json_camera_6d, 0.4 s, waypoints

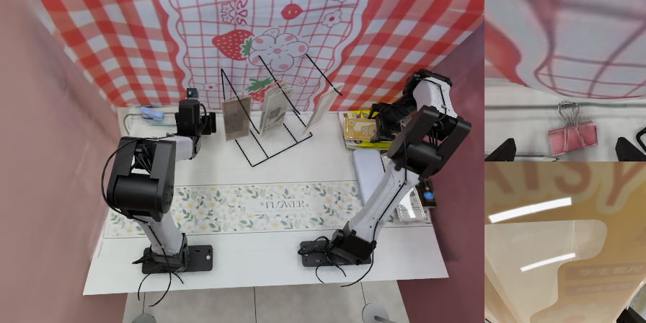R 458 -111 875, -19 36 91, -8 92 -38, 84. L -152 -159 871, -1 -49 87, 100 0 1, 84. Camera 799, 1 -39 -92
{"right": {"position": [0.458, -0.111, 0.875], "rotation": [0.978, 0.146, 0.150, -0.079, 0.921, -0.381], "gripper": 0.084}, "left": {"position": [-0.152, -0.159, 0.871], "rotation": [0.007, -0.874, -0.486, 1.000, 0.001, 0.013], "gripper": 0.084}}

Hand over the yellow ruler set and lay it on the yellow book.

{"right": {"position": [0.455, -0.109, 0.880], "rotation": [0.972, 0.152, 0.179, -0.072, 0.918, -0.390], "gripper": 0.078}, "left": {"position": [-0.150, -0.157, 0.870], "rotation": [0.016, -0.877, -0.481, 1.000, 0.008, 0.019], "gripper": 0.083}}
